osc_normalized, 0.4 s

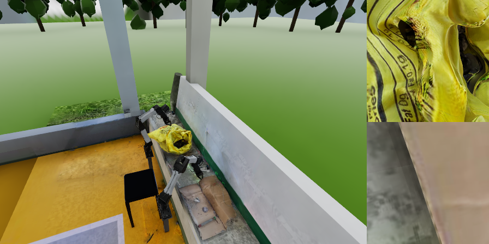R 423 -202 2, 26 -48 -83, -18 -87 45, 0. L 280 398 325, 49 -1 -87, -3 -100 -1, 95. Camera -127 -1185 1433, 28 78 -56, 94 -34 0

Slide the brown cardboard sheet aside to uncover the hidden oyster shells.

[0.001, 0.007, 0.000, -0.002, 0.002, 0.005, 1.00, 0.000, 0.000, 0.000, 0.000, 0.000, 0.000, -1.00]
